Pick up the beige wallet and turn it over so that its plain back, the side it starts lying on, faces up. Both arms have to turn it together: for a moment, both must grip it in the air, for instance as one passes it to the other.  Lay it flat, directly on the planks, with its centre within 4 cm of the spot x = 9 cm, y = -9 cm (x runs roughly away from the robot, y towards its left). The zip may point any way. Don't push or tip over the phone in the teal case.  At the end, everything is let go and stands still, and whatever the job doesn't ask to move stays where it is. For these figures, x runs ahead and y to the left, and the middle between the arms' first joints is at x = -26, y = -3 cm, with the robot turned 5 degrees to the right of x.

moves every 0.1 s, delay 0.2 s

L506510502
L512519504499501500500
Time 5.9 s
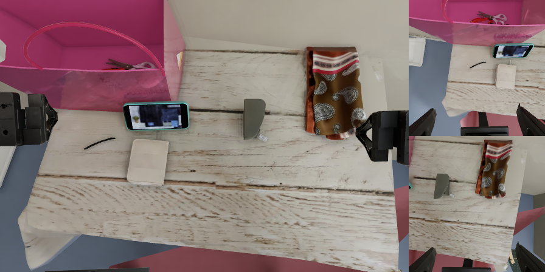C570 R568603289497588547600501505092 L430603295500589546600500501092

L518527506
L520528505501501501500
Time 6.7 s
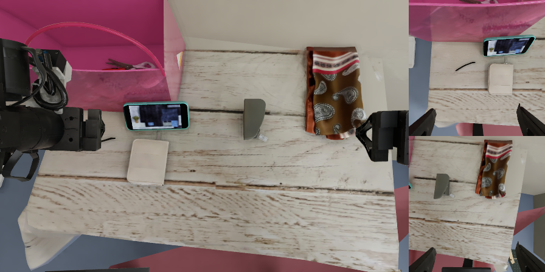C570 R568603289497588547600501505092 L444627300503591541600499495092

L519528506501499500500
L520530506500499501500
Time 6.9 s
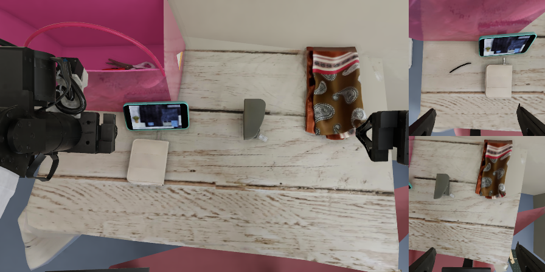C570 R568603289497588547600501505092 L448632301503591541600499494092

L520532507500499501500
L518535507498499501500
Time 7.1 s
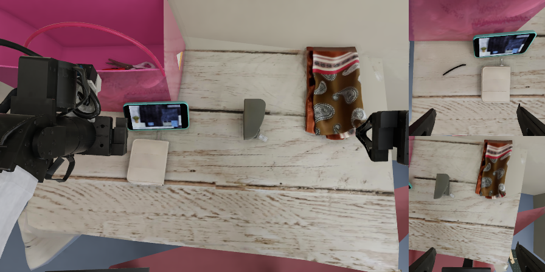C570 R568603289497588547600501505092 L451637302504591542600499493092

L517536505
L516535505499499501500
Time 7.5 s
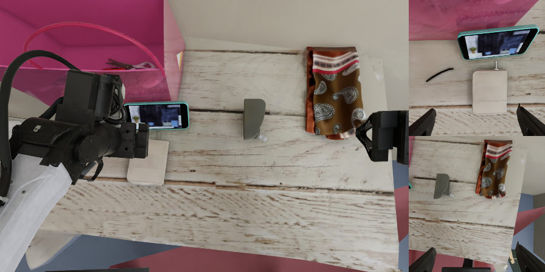C570 R568603289497588547600501505092 L457648304504591541600499492092

L506517501
L506514502501499501500
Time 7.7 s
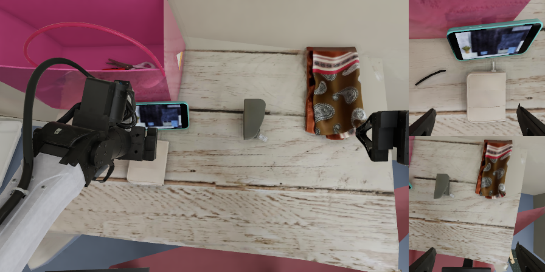C570 R568603289497588547600501505092 L459653304504592539600499492092

L507517501
L505516501
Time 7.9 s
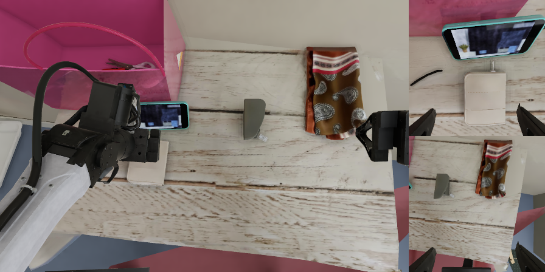C570 R568603289497588547600501505092 L460655304504591540600499492092

L504512501
L503508501
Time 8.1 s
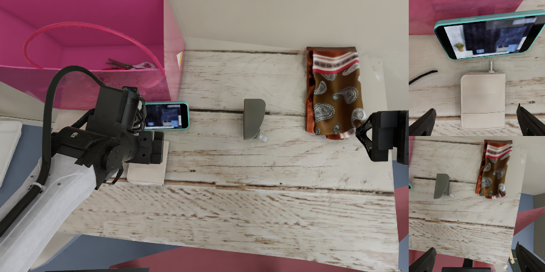C570 R568603289497588547600501505092 L461658304504592540600500492092

L502507501
L502508501
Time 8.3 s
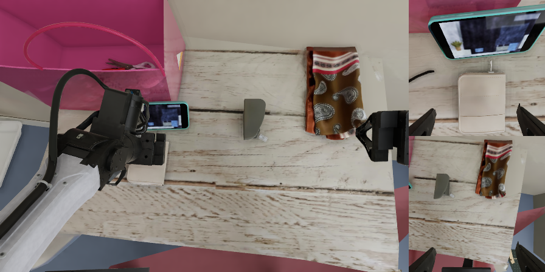C570 R568603289497588547600501505092 L462659304503592539600500492092

L503509501
L503509500
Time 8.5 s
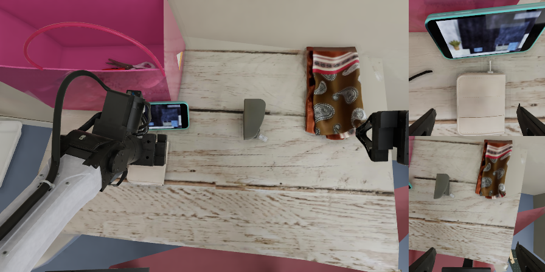C570 R568603289497588547600501505092 L462660304503592540600500493092

L502507501
L501504501
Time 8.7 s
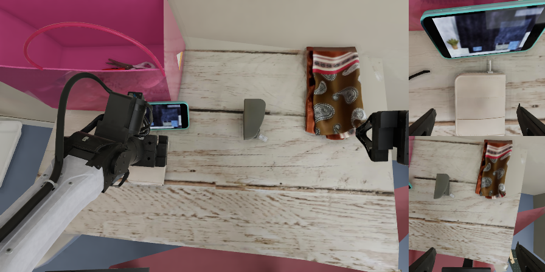C570 R568603289497588547600501505092 L463661304503592540600500492092

L500502502
L500501502
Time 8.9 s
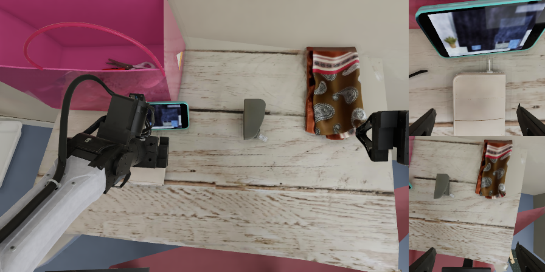C570 R568603289497588547600501505092 L463662304503592539600500493092

L500501502
L500501502
hold
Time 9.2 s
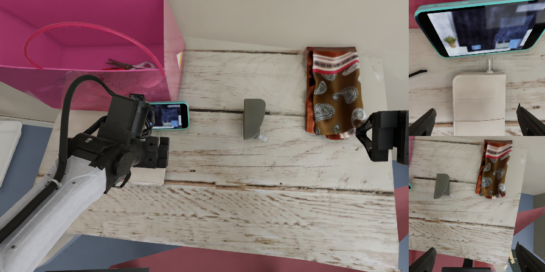C570 R568603289497588547600501505092 L463662304503592540600500493092

hold
hold
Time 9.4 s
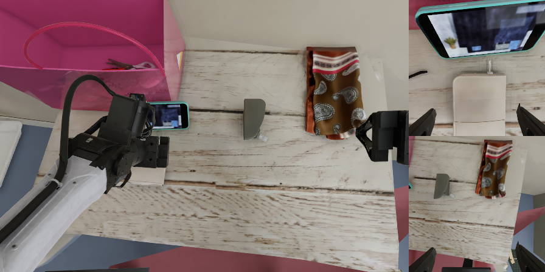C570 R568603289497588547600501505092 L463662304503592540600500493092

hold
hold
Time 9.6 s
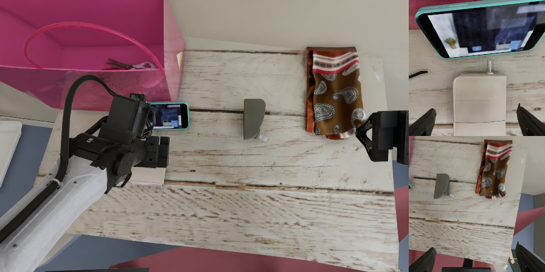C570 R568603289497588547600501505092 L463663304502592540600501493092

L503506502
L505512503
L504518501
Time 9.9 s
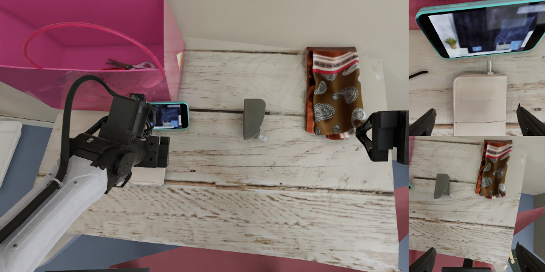C570 R568603289497588547600501505092 L464663305502591541600501493092

L502519500
L501512499
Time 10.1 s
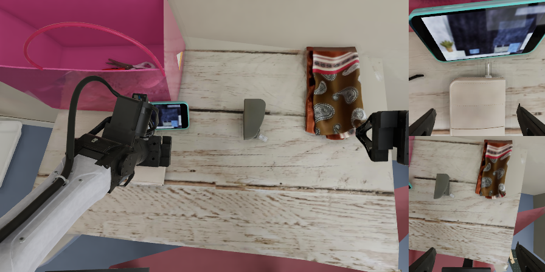C570 R568603289497588547600501505092 L464666305503591541600501493092

L500511499
L500509500
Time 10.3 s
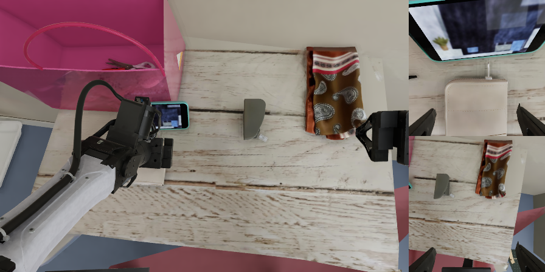C570 R568603289497588547600501505092 L464669305502592540600501493092

L500511500
L499509499
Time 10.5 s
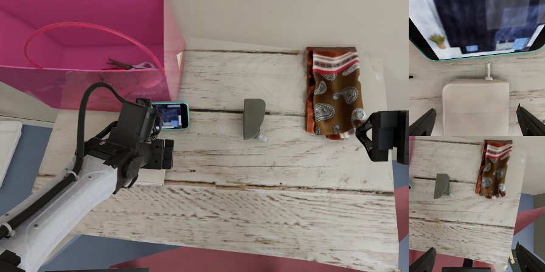C570 R568603289497588547600501505092 L465670305502591541600501493092

L500508499
L500507499
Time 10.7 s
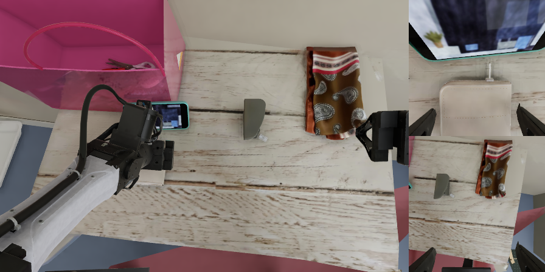C570 R568603289497588547600501505092 L464672305502591540600501493092

L500508499
L499508499
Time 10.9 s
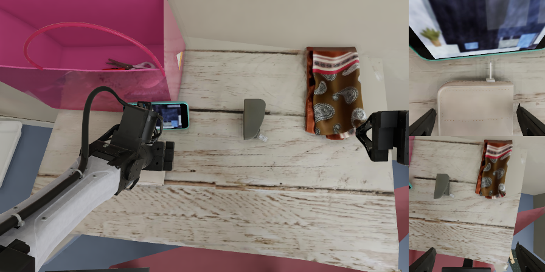C570 R568603289497588547600501505092 L465673305502591540600501493092

L499506500499500500471
L500503500499500500471
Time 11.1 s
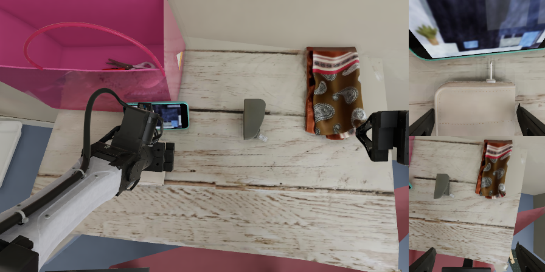C570 R568603289497588547600501505092 L464674305502591540600501493092

L500501500499501500483
L500501500499501499483
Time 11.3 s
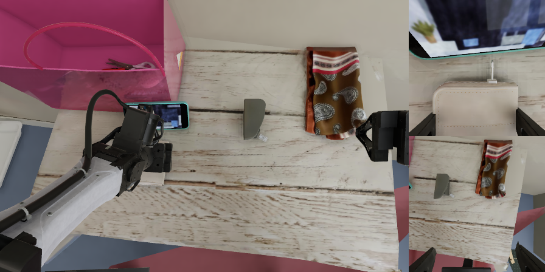C570 R568603289497588547600501505092 L464675305502592540600501493081

L500500500499501499483
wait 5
R495503502500500504500 L501488500
R490506503499499508500 L501477500
R480511506498498515500 L505463503502499492490
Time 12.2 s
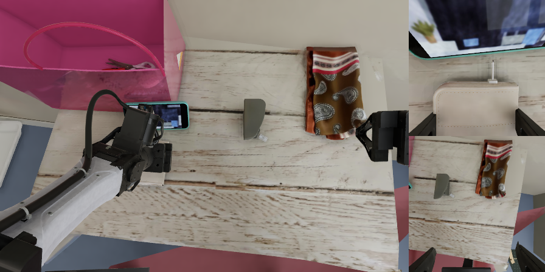C570 R567604289496588547600502505092 L464675304502593538600501492081

R471514510498498521500 L509451508505498484490
R466517512498498525500 L514446517509496478490
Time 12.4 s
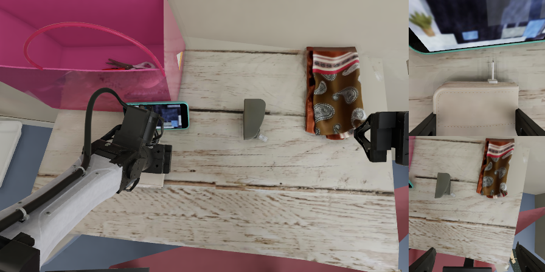C570 R565605290491589545600507506092 L464673301504595532600499492081

R463517512497498527500 L518448520510495474490
R461515511497498528500 L519457514508495473490
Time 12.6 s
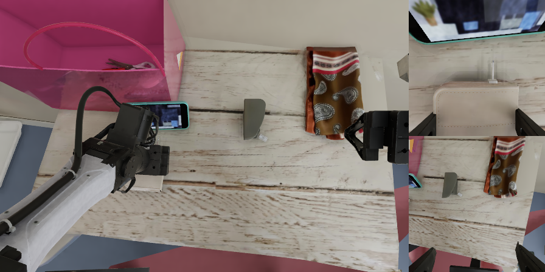C570 R562608291484588544599515506092 L465668302510593534599492493081

R460514512497498529500 L518462511506495472490
R459513511497497530500 L519463511507495471490
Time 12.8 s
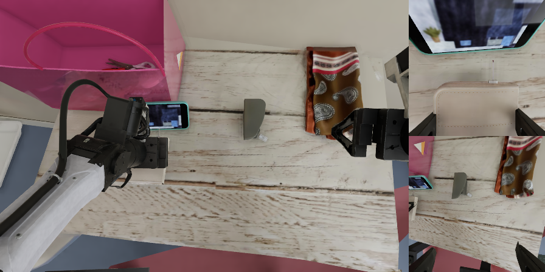C570 R558611292473587542596527506092 L467665303520591536598480495081

R459513510497497530500 L519464509506495471490
R458513509497497530500 L519468505505495471490
